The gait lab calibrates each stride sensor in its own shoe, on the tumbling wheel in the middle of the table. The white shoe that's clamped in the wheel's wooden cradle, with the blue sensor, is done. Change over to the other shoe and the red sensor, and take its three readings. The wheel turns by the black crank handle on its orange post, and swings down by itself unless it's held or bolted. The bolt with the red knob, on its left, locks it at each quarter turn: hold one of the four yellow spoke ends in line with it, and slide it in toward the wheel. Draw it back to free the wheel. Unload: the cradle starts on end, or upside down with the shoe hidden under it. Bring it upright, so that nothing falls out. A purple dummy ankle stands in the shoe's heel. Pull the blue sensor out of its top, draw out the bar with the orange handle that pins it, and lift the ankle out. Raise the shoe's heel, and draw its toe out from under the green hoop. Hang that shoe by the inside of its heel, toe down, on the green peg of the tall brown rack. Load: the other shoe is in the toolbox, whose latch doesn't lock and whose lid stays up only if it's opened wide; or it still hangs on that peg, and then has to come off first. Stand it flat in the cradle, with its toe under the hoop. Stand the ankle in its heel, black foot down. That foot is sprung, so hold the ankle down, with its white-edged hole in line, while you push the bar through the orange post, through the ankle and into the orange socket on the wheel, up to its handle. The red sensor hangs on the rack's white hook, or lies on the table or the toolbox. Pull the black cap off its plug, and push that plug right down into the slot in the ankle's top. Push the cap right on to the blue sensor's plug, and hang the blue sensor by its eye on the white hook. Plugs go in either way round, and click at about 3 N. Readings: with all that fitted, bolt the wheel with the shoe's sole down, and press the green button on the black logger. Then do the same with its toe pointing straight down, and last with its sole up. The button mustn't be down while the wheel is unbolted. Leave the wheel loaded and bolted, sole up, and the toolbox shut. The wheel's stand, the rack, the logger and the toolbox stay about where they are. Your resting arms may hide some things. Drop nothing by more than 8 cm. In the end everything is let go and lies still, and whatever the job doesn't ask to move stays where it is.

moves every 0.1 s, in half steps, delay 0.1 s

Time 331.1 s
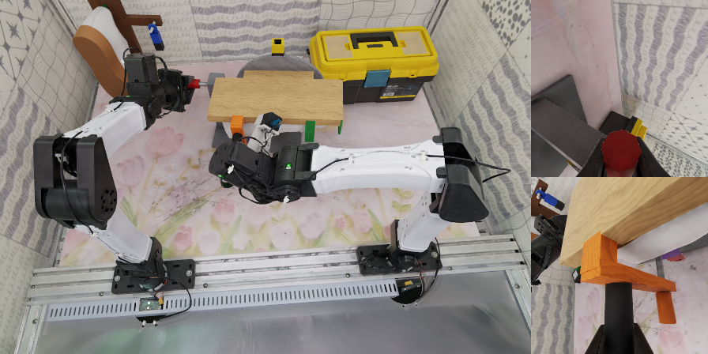C561 R481652351461554574575566491023 L448663413534550579505415552026

R502490500
R502490500
R502490500
R502490500
R502490500
R502490500
R502490500
R502490500
R502490500
R502492500
R500494500
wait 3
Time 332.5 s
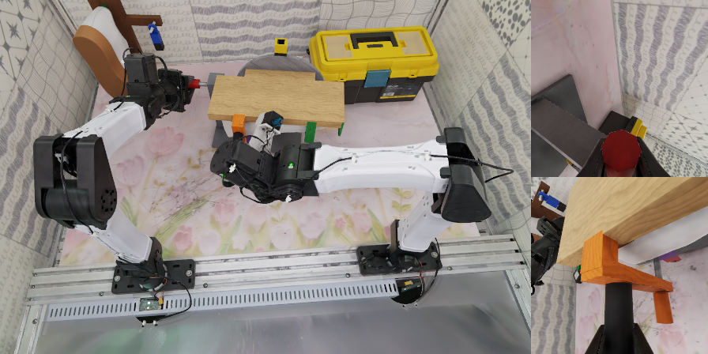C561 R481651350460554574574566491023 L448663413535550579505415552026

L516500497500502498490
L531500494500506498490
L547500490499508496490
L563500487499512494490
L574498485499514494490
L588498480498516492490
L576498482499516494490
L562498483499514494490
L554498485499514494490
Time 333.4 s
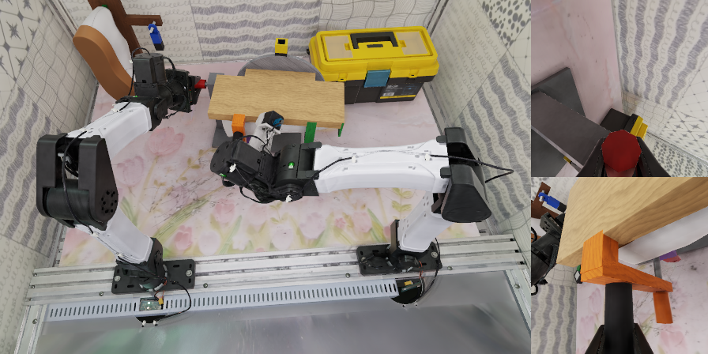C561 R481651351460554574574567491023 L452663413535550579505415552026

L552498483499514494490
R502498500 L552498483499514494490
R504492499 L552498483499514494490
R506490499 L546498485499514494490
R508486498 L544498485499514494490
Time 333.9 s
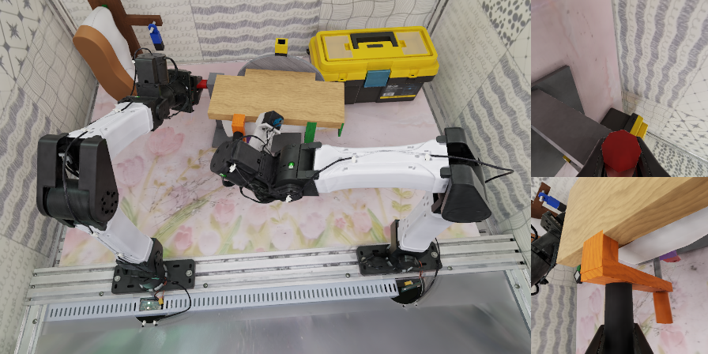C561 R481651351460554574574567491023 L453663413535550579505415552026

R512482498 L544498485499514494490
R514480499 L544498485499514494490
R508486498 L544498485499514494490
R506492499 L544498485499514494490
R502498500 L544498485499514494490
R498504500 L544498485499514494490
R496508501 L544498485499514494490
R492512500 L544498485499514494490
R492514500 L544498485499514494490
R496508499 L548498484498516492490
R498502500 L552498483498516492490
R500500502 L554498483498516492490
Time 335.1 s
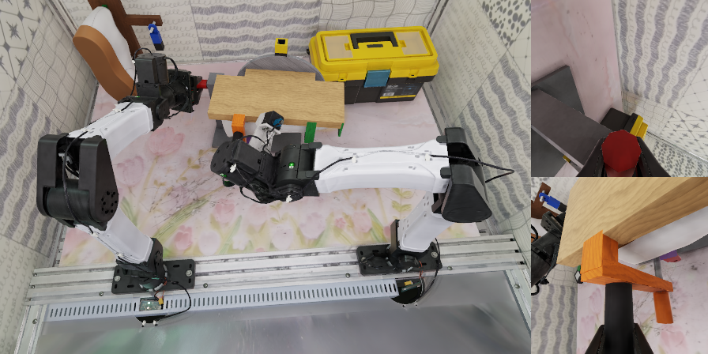C561 R481651351460554574574567491023 L453663413535550579505415552026

L554498483498516492490
L554498483498516492490
L554498483498516492490
L554498483498516492490
L554498483498516492490
L554498483498516492490
L554498483498516492490
L554498483498516492490
R504504497 L538498488499508496490
R505510497 L521500494500500500490
R505510497 L521500494500500500514
R508510498 L523500491500502500507
R508510498500500498514 L525500491500502500530
R508510498 L518504488496502499521
R508510498 L514508489494500499512
R516518497498500492489 L514510487494500499500
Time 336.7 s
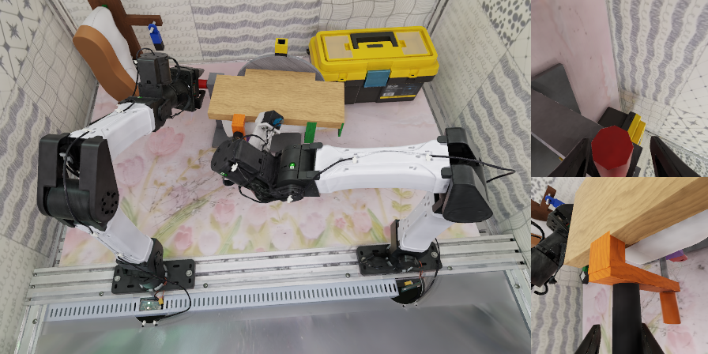C561 R480650351458552575571570492035 L455662413535548580506413549055

R516518497498500492489 L512510487494500499500
R512516498498500492493 L506508489
R508512498499500494500 L500504492
R508512498499500494500 L499500494
R508510498499500494500 L499500494
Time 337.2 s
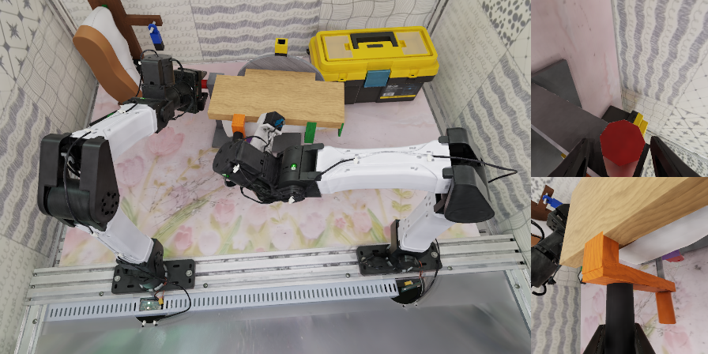C561 R481651351459552575572569492025 L457663412535550579505414551055

R506512499499500494523 L499496496
R506512499499500494523 L500494498
R506512499499500494513 L500496500
R504510499
R504508499
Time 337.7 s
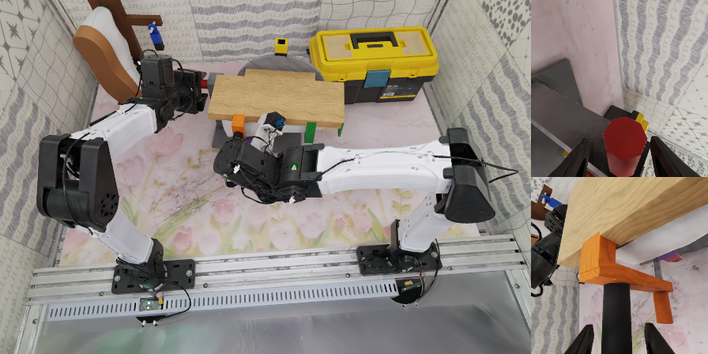C561 R482651350459553575572568491047 L457663412535550579505415552055

R502506500
R500504500500500498524
R498502500500500500524
R498502500500500500512
hold
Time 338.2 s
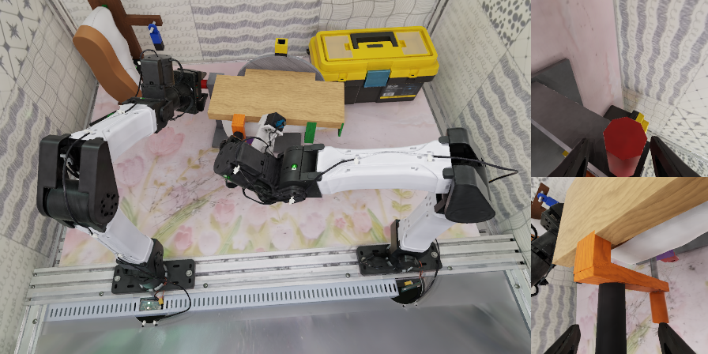C561 R482652350460553574573567491070 L457663412535550579505415552055

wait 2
L483486479
L467472458
L461464447
L447476441502504510492
L445500440500506520492
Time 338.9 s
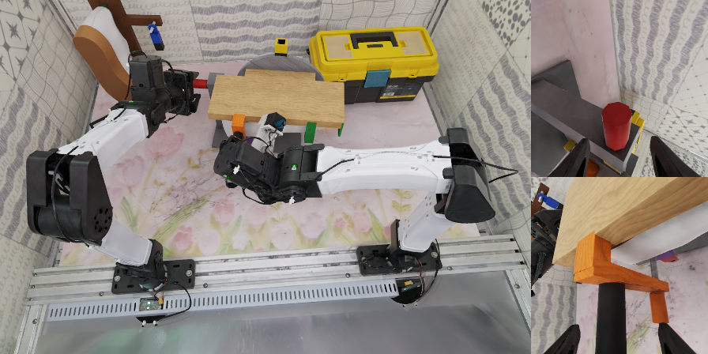C561 R482652350460553574573567491070 L452657406533548581504413550054

L457522448494508522495
R507488484 L452532453494508530487
R516474466 L444536456497510535487
R520466457 L440538457497510535493
R527450454 L433538463497510537487
